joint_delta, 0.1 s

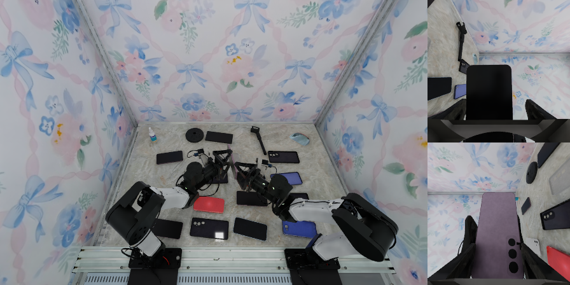R joints 41 84 24 60 -9 90, 291 -16 201, 64 77 -1, -1 -1 -100, 68. L joints -35 92 33 59 15 -89, 339 14 212, 64 -77 1, -1 1 100, 91. Camera -117 75 885, 63 0 -78, 0 -100 0

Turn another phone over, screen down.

R500494499509500500460 L510453458488509496501
